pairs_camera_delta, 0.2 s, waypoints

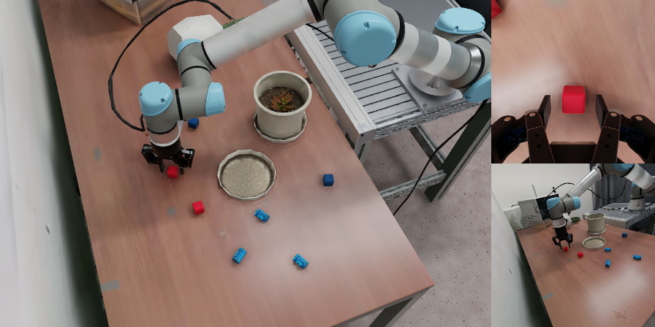R -205 16 1329, 1 54 84, -99 -11 8, 56. Camera 1153, 0 -54 -84

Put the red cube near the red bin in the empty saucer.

position x=+0 y=+2 z=+3 rotation rx=+0.0 ry=-0.1 rz=-0.1 grip=+1
